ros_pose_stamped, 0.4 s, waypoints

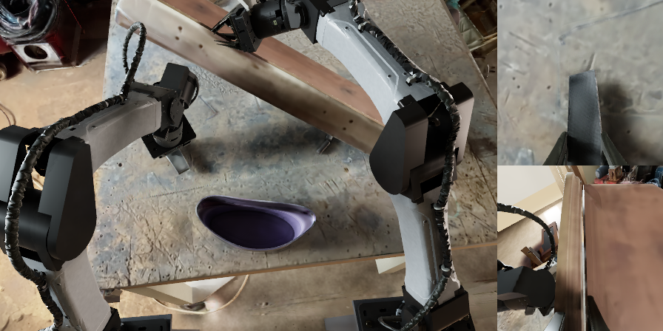R 502 51 241, 18 90 -40, 89 -32 -32, 18. L 400 184 25, 25 22 -94, 49 -87 -7, 32. Camera 5 7 705, 43 0 -90, -7 -100 -3
right_pose: {position: {x: 0.5024, y: 0.0510, z: 0.2412}, orientation: {x: -0.732, y: -0.408, z: -0.352, w: 0.418}}
right_gripper: {position: 0.0182}
left_pose: {position: {x: 0.3997, y: 0.1841, z: 0.0252}, orientation: {x: -0.955, y: -0.243, z: -0.152, w: 0.074}}
left_gripper: {position: 0.0319}

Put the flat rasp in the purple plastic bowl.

right_pose: {position: {x: 0.5069, y: 0.0526, z: 0.2707}, orientation: {x: -0.699, y: -0.427, z: -0.406, w: 0.405}}
right_gripper: {position: 0.0000}
left_pose: {position: {x: 0.3669, y: 0.1477, z: 0.0796}, orientation: {x: -0.984, y: -0.048, z: -0.165, w: 0.035}}
left_gripper: {position: 0.0000}
